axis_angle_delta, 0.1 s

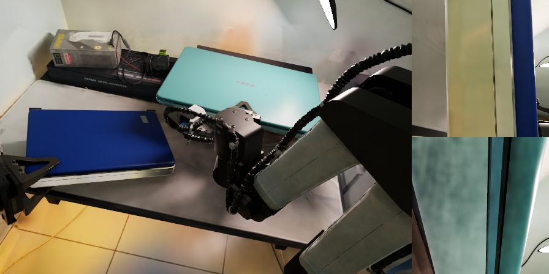R 341 -205 123, 90 -41 -15, 13 -6 99, 26. L 265 166 82, 56 -79 -24, 12 -21 97, 40. Camera -64 5 538, 62 -22 -75, -20 -97 11

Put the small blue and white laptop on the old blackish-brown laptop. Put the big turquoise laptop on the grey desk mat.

right position: 0.6 -0.3 4.3; rotation: 0.66 -0.65 -0.38 6.4; gripper: 0.0
left position: 1.2 -0.1 2.6; rotation: 0.30 -0.95 -0.12 8.7; gripper: 0.0
